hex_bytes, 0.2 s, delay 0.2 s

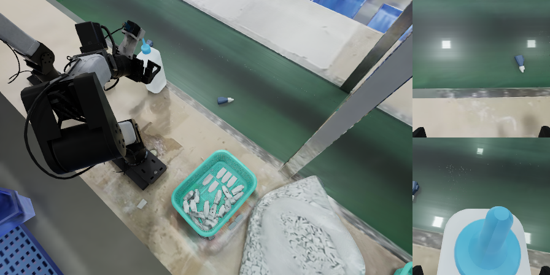R -193 519 528, 42 59 69, 86 -1 -51, 95. L -412 335 787, 31 88 35, 75 -1 -66, 95. Camera 645, 0 89 45, 100 0 0

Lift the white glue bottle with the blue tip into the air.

8008008008008008006DF800800800800800800000
